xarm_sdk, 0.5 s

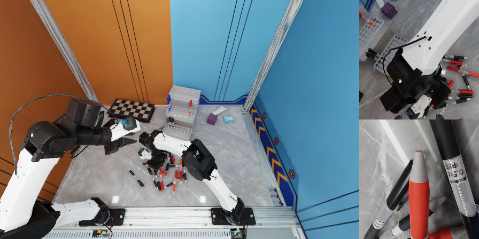R 225 70 36, -24 9 -97, 85 -47 -25, 10. L 189 114 404, 39 -63 -68, -92 -26 -29, 28. Camera -126 -55 878, 65 0 -76, 0 -100 0
right.set_servo_cartesian([225.0, 70.1, 35.5, -165.4, 1.9, 61.6])
right.set_gripper_position(90)
left.set_servo_cartesian([189.0, 113.8, 404.3, -156.8, -42.7, -90.8])
left.set_gripper_position(247)

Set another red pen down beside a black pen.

right.set_servo_cartesian([225.1, -60.3, 91.8, -172.9, -2.6, 103.4])
right.set_gripper_position(0)
left.set_servo_cartesian([189.0, 113.9, 404.1, -156.9, -42.7, -90.5])
left.set_gripper_position(251)
